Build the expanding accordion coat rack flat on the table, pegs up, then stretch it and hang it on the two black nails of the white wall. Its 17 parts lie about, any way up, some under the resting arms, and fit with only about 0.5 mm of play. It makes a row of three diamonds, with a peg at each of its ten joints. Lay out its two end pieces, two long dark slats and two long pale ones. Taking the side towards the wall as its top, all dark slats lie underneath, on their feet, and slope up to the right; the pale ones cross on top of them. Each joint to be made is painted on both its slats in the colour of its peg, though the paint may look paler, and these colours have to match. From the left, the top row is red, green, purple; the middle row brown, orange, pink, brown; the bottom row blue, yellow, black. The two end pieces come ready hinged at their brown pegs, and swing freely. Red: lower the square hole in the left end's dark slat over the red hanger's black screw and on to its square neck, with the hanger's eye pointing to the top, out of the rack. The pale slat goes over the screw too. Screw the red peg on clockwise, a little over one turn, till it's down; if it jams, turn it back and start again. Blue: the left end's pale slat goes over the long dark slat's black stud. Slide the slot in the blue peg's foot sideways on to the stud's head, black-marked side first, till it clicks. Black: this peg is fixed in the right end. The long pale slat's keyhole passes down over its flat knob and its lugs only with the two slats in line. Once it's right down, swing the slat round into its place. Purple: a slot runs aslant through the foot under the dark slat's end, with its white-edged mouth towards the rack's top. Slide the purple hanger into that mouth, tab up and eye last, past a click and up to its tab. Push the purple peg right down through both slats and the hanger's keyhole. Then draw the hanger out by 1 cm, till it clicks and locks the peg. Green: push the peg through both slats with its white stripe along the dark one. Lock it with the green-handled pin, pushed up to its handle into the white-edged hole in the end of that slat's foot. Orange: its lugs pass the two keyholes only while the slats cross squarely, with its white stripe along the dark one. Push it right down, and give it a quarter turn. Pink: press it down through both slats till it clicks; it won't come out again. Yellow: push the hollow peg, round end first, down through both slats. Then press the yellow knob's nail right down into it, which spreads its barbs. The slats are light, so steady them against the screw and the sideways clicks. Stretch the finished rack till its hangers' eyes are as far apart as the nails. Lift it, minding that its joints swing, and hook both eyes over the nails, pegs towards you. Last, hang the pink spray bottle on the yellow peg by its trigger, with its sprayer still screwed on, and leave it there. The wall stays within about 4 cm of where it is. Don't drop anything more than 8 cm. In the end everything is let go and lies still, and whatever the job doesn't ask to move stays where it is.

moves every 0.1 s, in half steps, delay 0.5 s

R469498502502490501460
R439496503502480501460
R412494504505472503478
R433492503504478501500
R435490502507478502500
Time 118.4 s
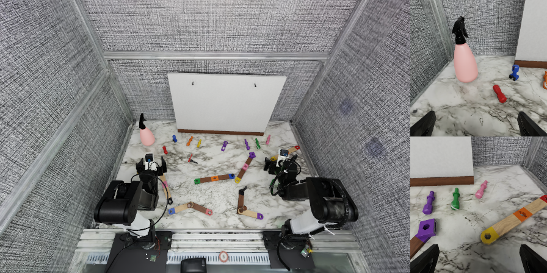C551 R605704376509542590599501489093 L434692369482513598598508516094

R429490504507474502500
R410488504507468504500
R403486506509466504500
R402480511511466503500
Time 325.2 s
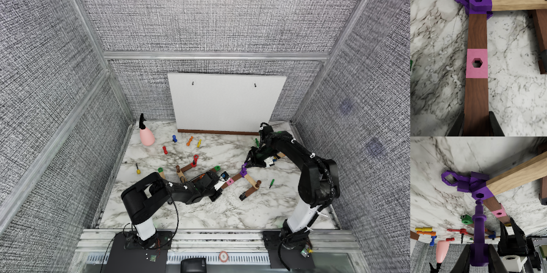C551 R557695357445583495506498400019 L524718340558573535554497416026

R500502500 L496508507
R498508500 L496508507
R498510500 L496508507
R499510502 L496508507
R497508505 L496508507
R497508505 L496508507
R498508507 L496508507
R498508507 L496508507
R497506505 L496508507
R497506505 L496508507
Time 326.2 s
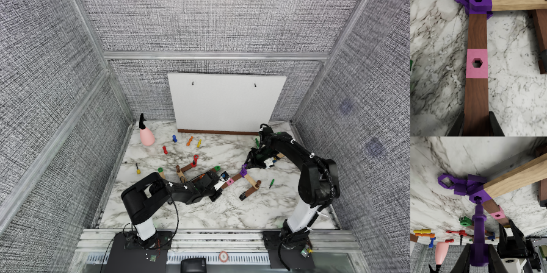C551 R557696356445583495506497400019 L524718340558573535554497416026

R497504505 L496508507
R499502504 L496508507
R499502502 L496508507
R499502502 L496508507
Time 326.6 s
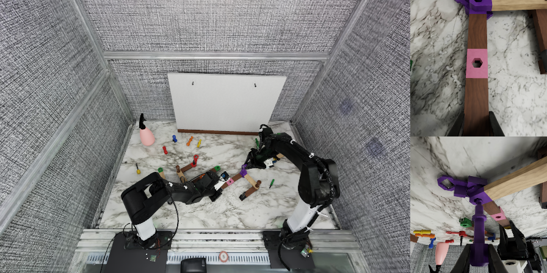C551 R557697357445583495506498400019 L524718340558573535554497416026

L496508507
L496508507
L496508507
L496508507
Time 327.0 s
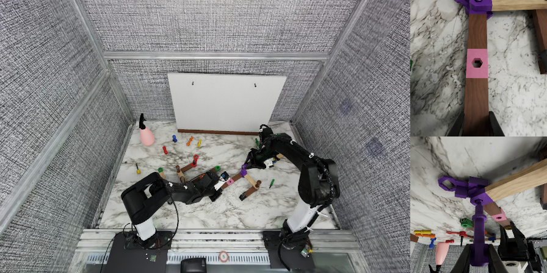C551 R557697357445583496506499400019 L524718340558573535554497416026

L496508507
L496508507
L496508507
R500504500 L496508507
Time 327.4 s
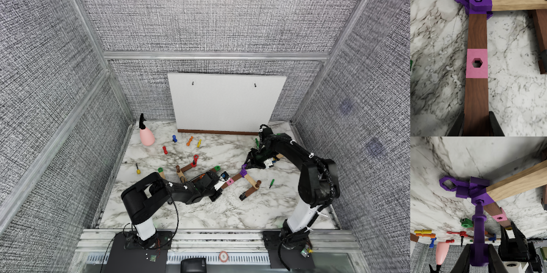C551 R557698357444583496506499400019 L524718340558573535554497416026

R500508500 L496508507
R502508501 L496508507
R505504505 L496508507
R506502507 L496508507
R508502508 L496508507
R508502508 L496508507
R506500507 L496508507
R504498507 L496508507
R503498505 L496508507
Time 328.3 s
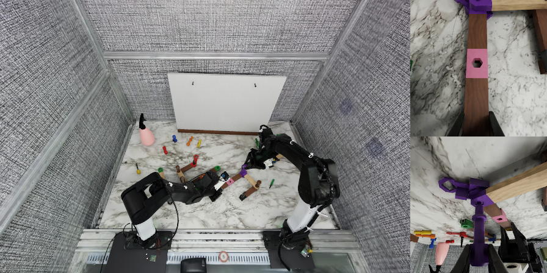C551 R557698357444583496506499400019 L524718340558573535554497416026

R503498505 L496508507
R503496503 L496508507
R501496504 L496508507
L496508507
L496508507
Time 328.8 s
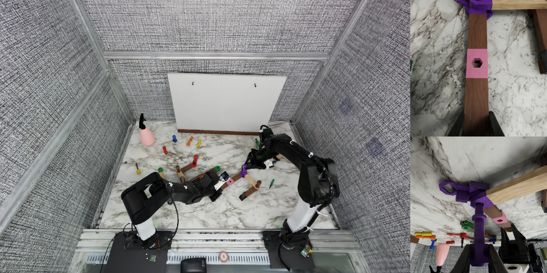C551 R558699358445583496505499400019 L524718340558573535554497416026

L496508507
L496508507
L496508507
L496508507
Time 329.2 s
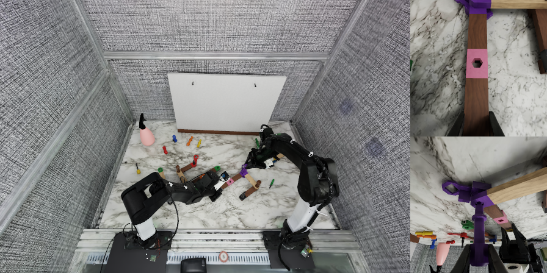C551 R558698358445583496506499400019 L524718340558573535554497416026

R500504498 L496508507
R500506498 L496508507
R500510498 L496508507
R500512498 L496508507
R500514498 L496508507
R500518498 L496508507
R501516496 L496508507
R501516496 L496508507
R501512496 L496508507
R499510496 L496508507
R501512496 L496508507
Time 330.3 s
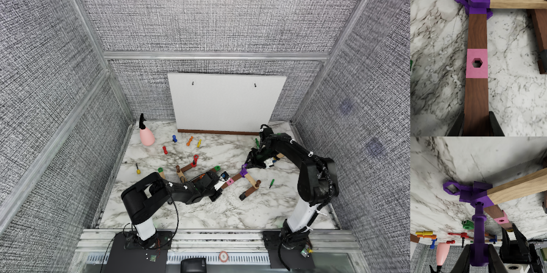C551 R558699358445583496506499400019 L524718340558573535554497416026

R501512496 L496508507
R500508498 L496508507
R500504500 L496508507
L496508507
L496508507
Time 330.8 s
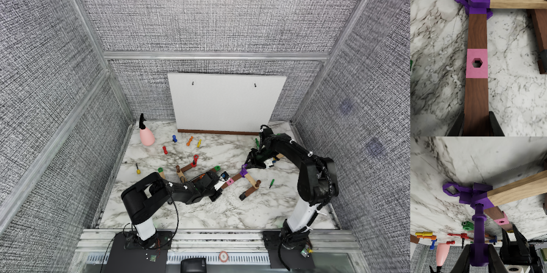C551 R558699358445583496506499400019 L524718340558573535554497416026

L496508507
L496508507
L496508507
R500506498 L496508507
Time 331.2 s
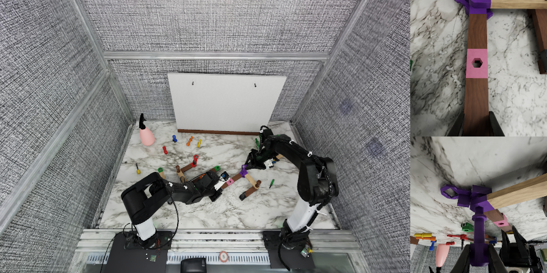C551 R558701358444583496506499400019 L524718340558573535554497416026

R500510500 L496508507
R500514500 L496508507
R500514500 L496508507
R500514500 L496508507
R500514500 L496508507
R500510500 L496508507
R500506500 L496508507
R500504498 L496508507
R500504498 L496508507
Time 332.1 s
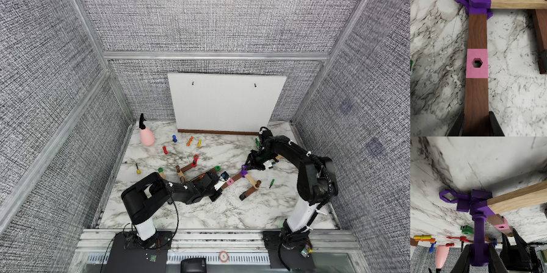C551 R558703358445583496506499400019 L524718340558573535554497416026

R499504496 L496508507
R499504496 L496508507
R499504496 L496508507
R501504496 L496508507
R501504498 L496508507
R501504498 L496508507
R502504500 L496508507
R502504500 L496508507
R502504500 L496508507
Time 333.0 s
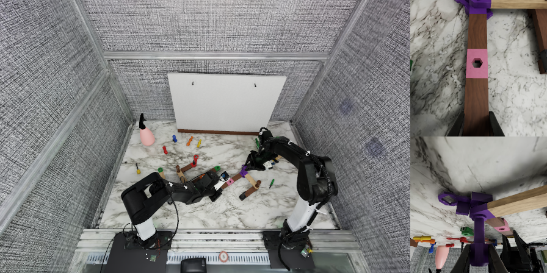C551 R558704358444583496506499400019 L524718340558573535554497416026

R502502500500500498526 L496508507
R500500500500500498526 L496508507
R500498502500500500519 L496508507
R497486505 L496508507
R495482505 L496508507
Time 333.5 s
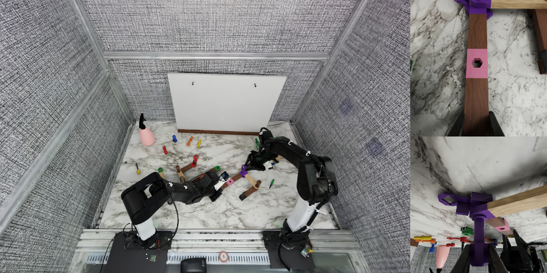C551 R558704358444583496505499400019 L524718340558573535554497416026

R495482505 L496508507
R495484505 L496508507
R495484505 L496508507
R495484505 L496508507
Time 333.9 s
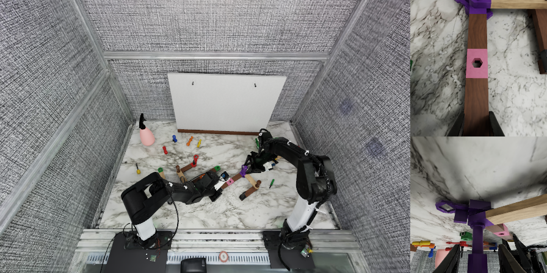C551 R559706358446584495505498400044 L524718340558573535554497416026

R495484505 L496508507
R497486503 L496508507
R496488501 L496508507
R498490500 L496508507
R498492500 L496508507
R500494502 L496508507
R500496500 L496508507
L496508507
